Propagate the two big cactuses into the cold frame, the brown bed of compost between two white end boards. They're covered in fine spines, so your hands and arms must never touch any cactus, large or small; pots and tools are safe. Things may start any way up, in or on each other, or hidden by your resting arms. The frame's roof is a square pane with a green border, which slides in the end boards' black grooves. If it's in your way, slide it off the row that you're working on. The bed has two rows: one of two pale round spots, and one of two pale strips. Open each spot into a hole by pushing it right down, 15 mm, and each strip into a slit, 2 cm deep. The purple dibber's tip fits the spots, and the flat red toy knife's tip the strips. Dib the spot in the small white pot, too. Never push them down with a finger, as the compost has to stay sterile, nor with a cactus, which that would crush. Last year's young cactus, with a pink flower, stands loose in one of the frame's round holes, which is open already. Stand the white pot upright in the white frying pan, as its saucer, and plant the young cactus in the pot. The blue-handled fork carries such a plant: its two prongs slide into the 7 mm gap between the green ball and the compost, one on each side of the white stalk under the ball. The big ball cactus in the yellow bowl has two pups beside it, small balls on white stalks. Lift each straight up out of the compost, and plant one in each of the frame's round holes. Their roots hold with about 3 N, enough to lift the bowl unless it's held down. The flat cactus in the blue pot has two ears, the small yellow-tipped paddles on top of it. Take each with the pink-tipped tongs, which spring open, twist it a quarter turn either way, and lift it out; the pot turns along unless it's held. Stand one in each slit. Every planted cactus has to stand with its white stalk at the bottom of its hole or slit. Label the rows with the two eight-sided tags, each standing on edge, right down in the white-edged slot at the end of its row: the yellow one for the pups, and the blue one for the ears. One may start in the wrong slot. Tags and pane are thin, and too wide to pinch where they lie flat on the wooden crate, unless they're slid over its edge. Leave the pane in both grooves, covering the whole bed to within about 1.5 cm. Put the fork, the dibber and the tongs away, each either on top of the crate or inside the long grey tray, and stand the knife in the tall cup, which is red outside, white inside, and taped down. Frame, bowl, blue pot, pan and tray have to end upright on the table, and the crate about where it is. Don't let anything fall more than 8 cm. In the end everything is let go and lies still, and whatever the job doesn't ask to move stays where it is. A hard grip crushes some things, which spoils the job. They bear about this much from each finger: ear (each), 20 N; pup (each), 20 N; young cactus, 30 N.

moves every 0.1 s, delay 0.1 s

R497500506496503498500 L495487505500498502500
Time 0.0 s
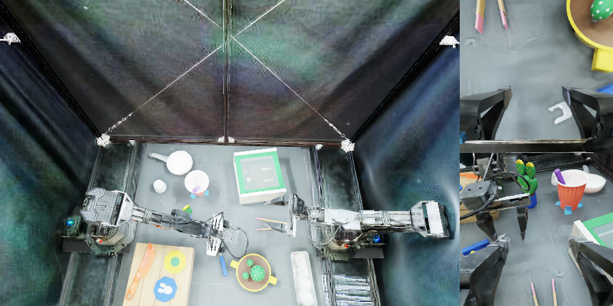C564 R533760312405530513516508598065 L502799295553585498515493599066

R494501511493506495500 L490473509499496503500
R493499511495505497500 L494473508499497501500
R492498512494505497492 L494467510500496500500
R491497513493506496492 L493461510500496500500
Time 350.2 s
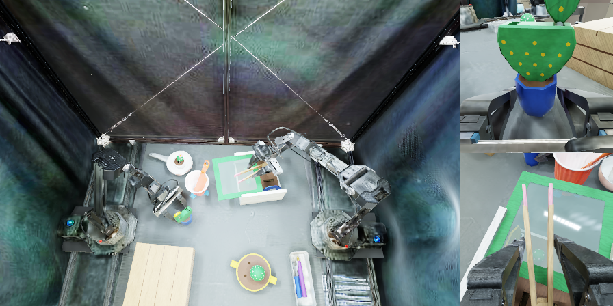C564 R521767354431562462452501588030 L457799315573520435567499575052

R471495491502496499500
R471496492503497499500
R469497492503498498500
R462496487503497498500
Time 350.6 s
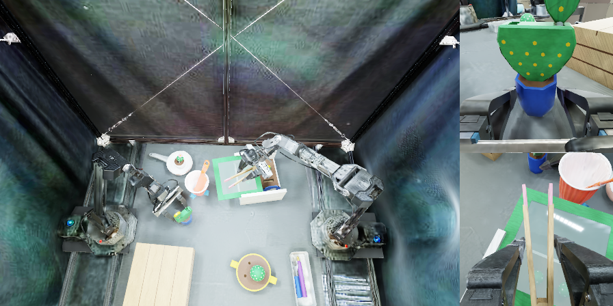C564 R511766349436565460448501585030 L457799315573520435567499575052

R471496489503497499500
R472494490503497500500
R469494489504498499500
R463494485504497499500
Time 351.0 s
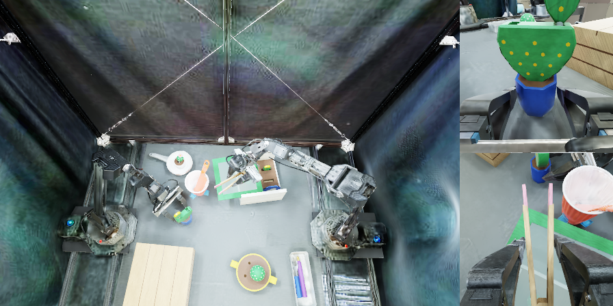C564 R501766343440568459444501583030 L457799315573520435567499575052

R471493489503497500500
R472494488503498500500
R468493489503499500500
R463493483504497499500
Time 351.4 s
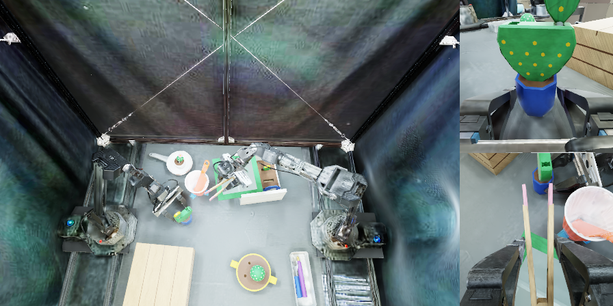C564 R492765337443571458441500581030 L457799315573520435567499575052

R472494487503497500500
R472497488503498501500
R471500492503499501500
R470501492502499501500
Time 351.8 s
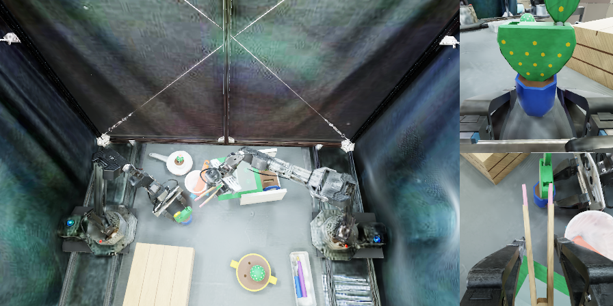C564 R483765331447574458438500578030 L457799315573520435567499575052

R472499490502498501500
R479497494
R484499498
R487501501
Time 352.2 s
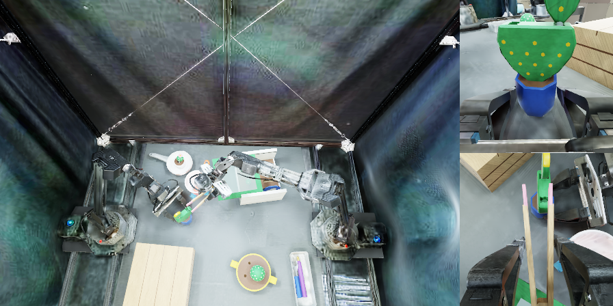C564 R475767328449575458436500577030 L457799315573520435567499575052

R488501502500500501500
R488500501
R489499501
R489500501
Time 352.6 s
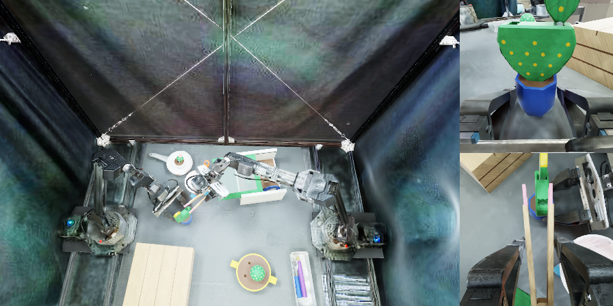C564 R473770327450575457435501576030 L457799315573520435567499575052

R489499501499501502500
R490498500
R492495501
R493493502
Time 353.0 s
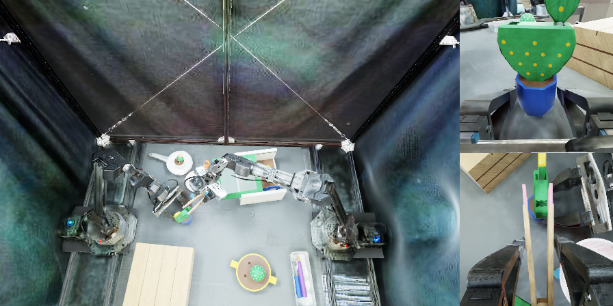C564 R471772327451575456435502576030 L457799315573520435567499575052

R493492501
R494492501
R494492502
R496494500
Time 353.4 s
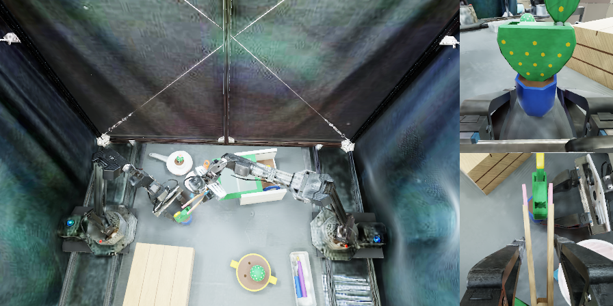C564 R471772327450575456435502576030 L457799315573520435567499575052

R497497500
R498498500
R499498501
hold
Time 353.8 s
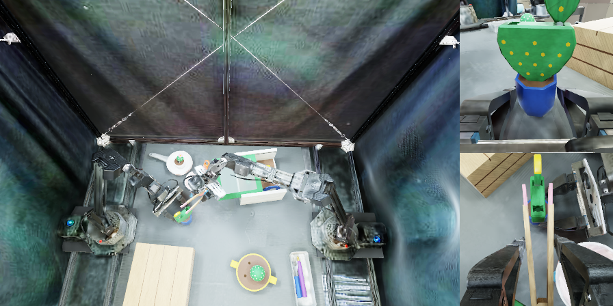C564 R470771327449574456435501576030 L457799315573520435567499575052

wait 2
R498500499500499500500
R496499498501498501500
R493501494
R491503490
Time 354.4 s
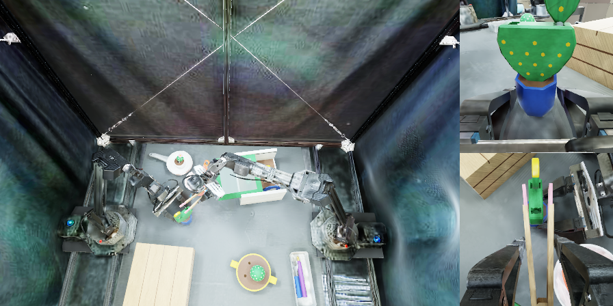C564 R469770327448574456435500576030 L457799315573520435567499575052

R490502489
R491503490
R493503493
R496502497
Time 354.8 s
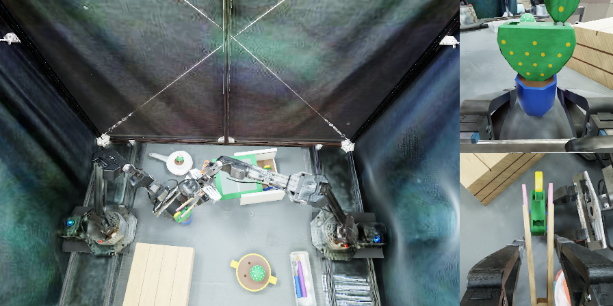C564 R465770323449574456434500575030 L457799315573520435567499575052

R496503497
R495502496
R494501495
R494502494
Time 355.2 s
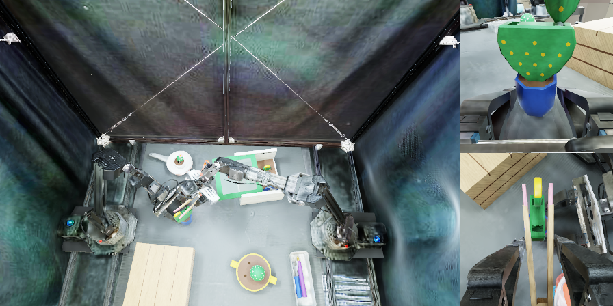C564 R464771322449574456434500575030 L457799315573520435567499575052

R497502497
R499501498
hold
hold
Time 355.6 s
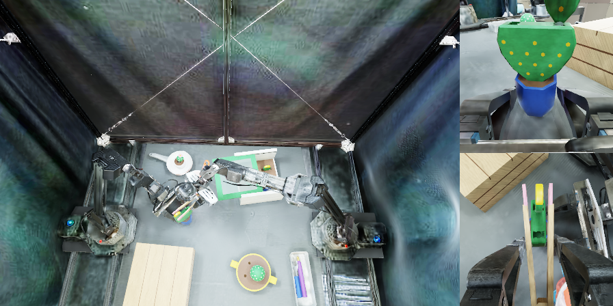C564 R462771321449574456434500575030 L457799315573520435567499575052

R500502501
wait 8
R500499500500500500490
hold
R500500500500500500484
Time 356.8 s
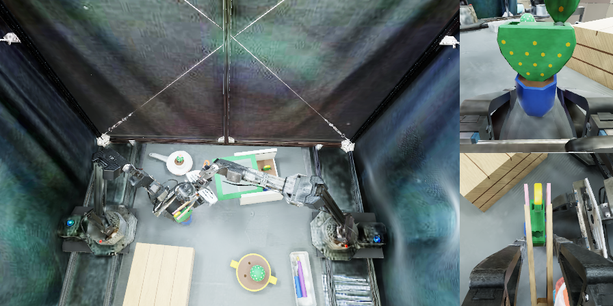C564 R462771321449574456434500575026 L457799315573520435567499575052

R500500500500500500487
R500501499500500500491
R500501500500500500492
R500501500500500500492
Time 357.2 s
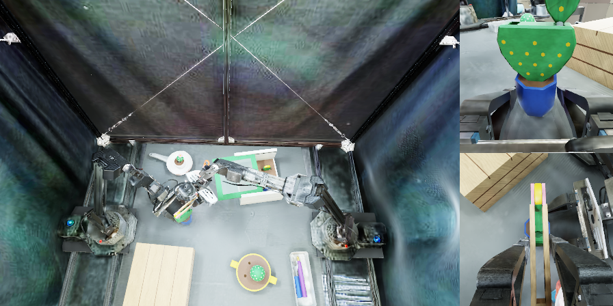C564 R462771321449574456434500575019 L457799315573520435567499575052

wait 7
R502501498500505500490
R503501495500511500490
R505499492500517500490
R506499491501520500490
R506499491501522500490
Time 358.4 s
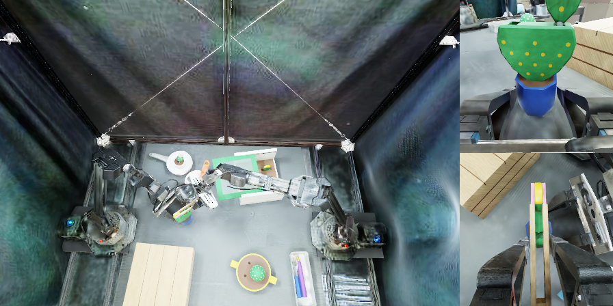C564 R463771319443574463446501584019 L457799315573520435567499575052

R506499491501522500490
R505498490501522501490
R505499489502522501490
R504499490502522500490
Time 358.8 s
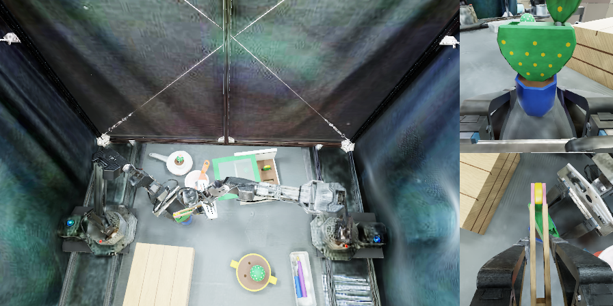C564 R465771316435574481473502596019 L457799315573520435567499575052

R504499490502521500490
R502498489503520501490
R502499489503520500490
R501498488504520500490
